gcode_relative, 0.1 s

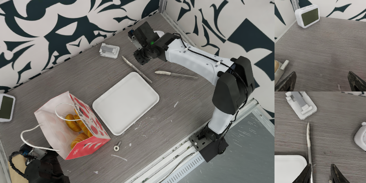R 482 -230 124, 50 1 -86, 14 -99 7, 35. L 381 352 69, 89 17 -42, 20 -98 3, 92. Camera 157 0 756, 27 -17 -95, -55 -83 0

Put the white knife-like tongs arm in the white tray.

T1 G91 G1 X2.1 Y2.6 Z0.9 A0.3 B1.0 C0.4 S34.4
